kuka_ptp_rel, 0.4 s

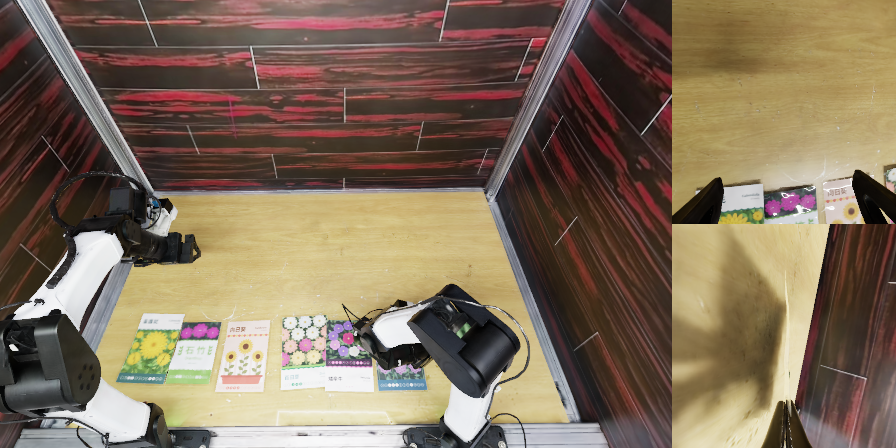R joints 40 102 38 -55 58 33, 212 -313 56, 36 -82 -45, 18 -41 89, 3. L joints 6 91 77 -51 11 4, 379 314 172, 42 -14 -90, -4 -99 14, 94. Camera -115 -64 883, 63 0 -77, -1 -100 -1

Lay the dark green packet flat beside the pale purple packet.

R: PTP_REL {A1 -0.12, A2 -0.26, A3 -0.02, A4 0.13, A5 -0.04, A6 -0.57}
R: GRIP(41.4)
L: PTP_REL {A1 0.09, A2 -0.09, A3 -0.24, A4 0.71, A5 -1.25, A6 0.19}
L: GRIP(94.7)
